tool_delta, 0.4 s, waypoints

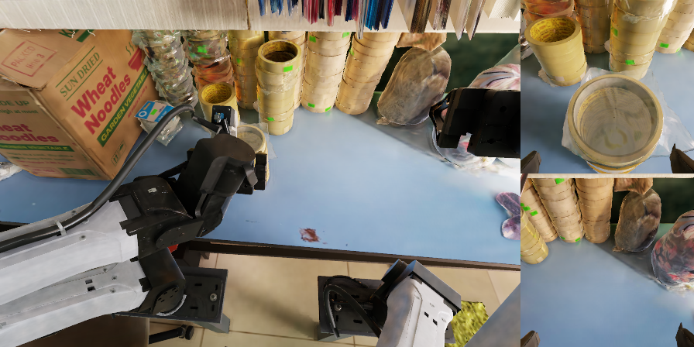R 261 248 253, 6 56 83, 100 1 -8, 92. L -67 411 326, 13 46 88, 99 -1 -14, 92. Camera 552, -4 83 56, 100 4 0

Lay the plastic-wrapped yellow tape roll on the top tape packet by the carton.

L503506523496497504500
